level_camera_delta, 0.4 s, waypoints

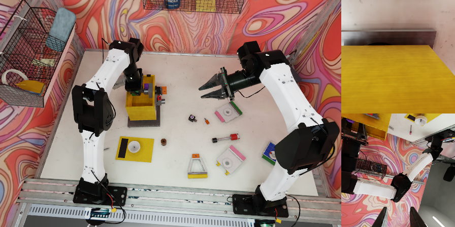R 107 564 388, -92 38 -12, 23 24 -94, 27. L -145 747 525, 8 100 1, -3 0 100, 36. Camera 853, 0 88 48, 100 0 0

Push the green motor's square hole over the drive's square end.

R500500500500500500501 L499498501501500500464
